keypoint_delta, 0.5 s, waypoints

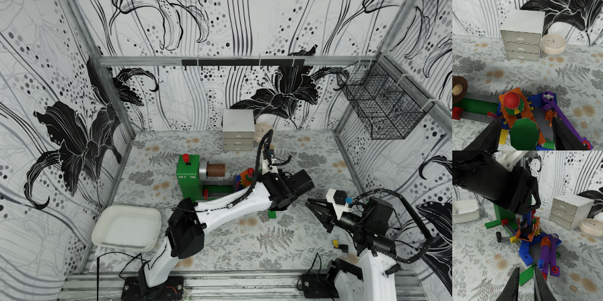R 282 670 331, -79 16 59, 60 -1 80, 18. L 131 657 443, -13 53 84, 99 0 15, 54. Camera 884, 0 77 64, 100 0 0

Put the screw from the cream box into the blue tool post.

R500500500503500503497500496 L499498500497500499506501501
